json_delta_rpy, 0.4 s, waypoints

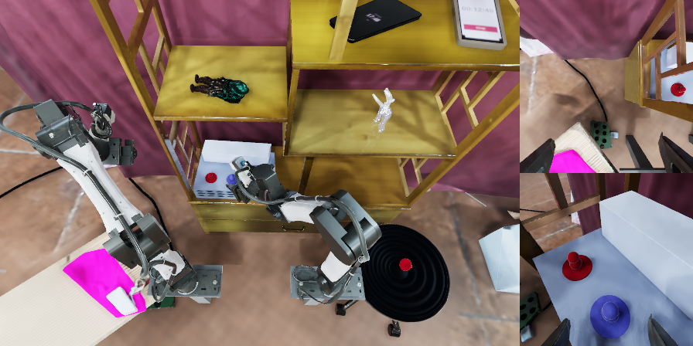R 315 78 97, 57 68 -47, 76 -65 -3, 66. L 275 381 311, 49 -1 -87, -1 -100 0, 92. Camera -163 -16 983, 49 1 -87, 2 -100 -1

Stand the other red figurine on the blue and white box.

{"right": {"position": {"x": -76.0, "y": -95.9, "z": 40.3}, "rotation": {"roll": -1.3, "pitch": 16.4, "yaw": -10.5}, "grip": 0.72}, "left": {"position": {"x": 0.0, "y": 0.0, "z": 0.1}, "rotation": {"roll": 0.1, "pitch": -0.1, "yaw": 0.0}}}
